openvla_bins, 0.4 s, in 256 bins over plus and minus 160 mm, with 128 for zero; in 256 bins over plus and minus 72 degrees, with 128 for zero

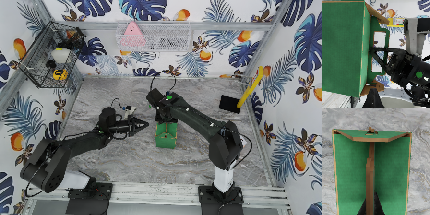R 31 58 865, 6 25 97, 100 6 -7, 5. L -73 82 823, 96 -6 27, 18 -62 -77, 0. Camera 903, -1 -56 -83

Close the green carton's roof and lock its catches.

128 128 128 128 128 128 0 143 179 92 129 117 111 0
